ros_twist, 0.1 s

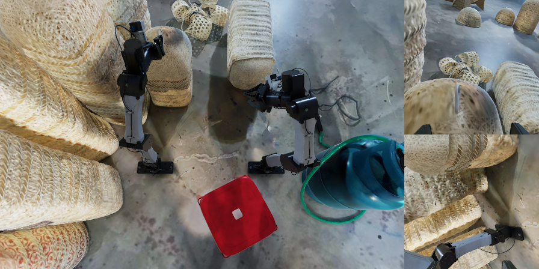R 207 -137 448, 35 76 -55, -25 -48 -84, 50. L 413 239 543, 96 -19 -21, -13 -96 27, 64. Camera -218 49 1237, 32 0 -95, 0 -100 0

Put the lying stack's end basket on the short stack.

right_twist: {linear: {x: 0.000, y: 0.000, z: 0.000}, angular: {x: 0.00, y: 0.00, z: 0.00}}
right_gripper: {position: 0.051}
left_twist: {linear: {x: -0.051, y: -0.008, z: 0.025}, angular: {x: 0.00, y: -0.04, z: 0.03}}
left_gripper: {position: 0.064}
